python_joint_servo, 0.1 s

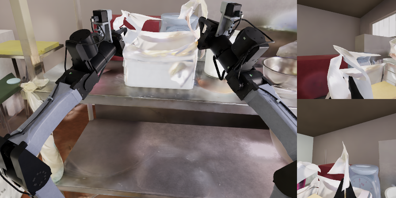R joints 33 86 113 5 0 -2, 336 -93 676, 71 46 54, 54 -84 1, 2. L joints -23 75 101 -1 1 -1, 338 163 636, 83 -37 42, -40 -92 0, 9. Camera -393 10 767, 88 8 -46, 9 -100 2
right.servo_j([0.577, 1.493, 1.978, 0.095, -0.001, -0.027])
right.gripper.move(0.002)
left.servo_j([-0.403, 1.305, 1.763, -0.012, 0.010, -0.022])
left.gripper.move(0.009)

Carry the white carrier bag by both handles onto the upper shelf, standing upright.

right.servo_j([0.576, 1.513, 1.969, 0.029, 0.009, -0.026])
right.gripper.move(0.000)
left.servo_j([-0.401, 1.322, 1.759, -0.087, 0.006, -0.018])
left.gripper.move(0.000)
